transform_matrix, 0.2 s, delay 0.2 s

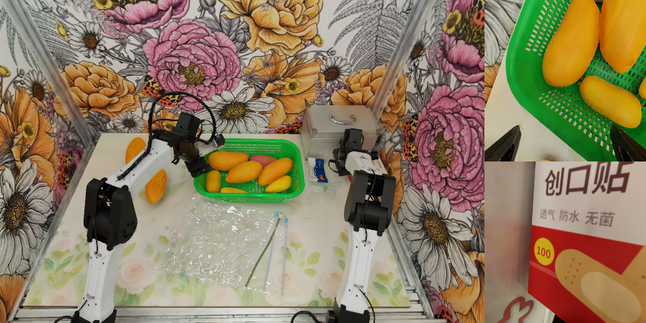R 590 -457 24, 57 -21 -79, -82 -17 -55, 0. L 525 81 124, 48 -23 -85, -83 -43 -35, 91. Camera -136 -47 878, 65 -2 -76, -1 -100 1
right matrix: 0.021 -0.819 0.573 0.590 -0.963 -0.170 -0.209 -0.457 0.269 -0.548 -0.792 0.024; gripper: 0.000
left matrix: 0.289 -0.831 0.476 0.525 -0.873 -0.432 -0.225 0.081 0.393 -0.351 -0.850 0.124; gripper: 0.091

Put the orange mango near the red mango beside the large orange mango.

right matrix: 0.020 -0.819 0.573 0.590 -0.963 -0.170 -0.209 -0.457 0.269 -0.548 -0.792 0.025
left matrix: 0.046 -0.850 0.524 0.499 -0.896 -0.267 -0.355 0.016 0.442 -0.453 -0.774 0.139; gripper: 0.090
